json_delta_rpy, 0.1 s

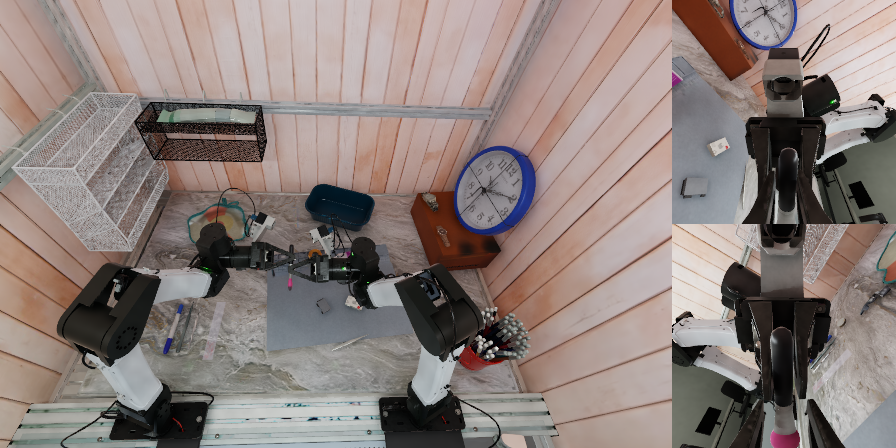R 296 8 193, 0 100 -1, 48 -1 -88, 31. L 322 18 209, 0 -100 -1, -48 -1 88, 16. Camera -105 -59 853, 64 -5 -77, -3 -100 4

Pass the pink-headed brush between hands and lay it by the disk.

{"right": {"position": {"x": 8.0, "y": -8.9, "z": -3.4}, "rotation": {"roll": -1.7, "pitch": -2.0, "yaw": -1.3}, "grip": 0.33}, "left": {"position": {"x": 2.3, "y": 20.8, "z": -2.7}, "rotation": {"roll": 1.4, "pitch": 0.4, "yaw": 3.0}, "grip": 0.00}}
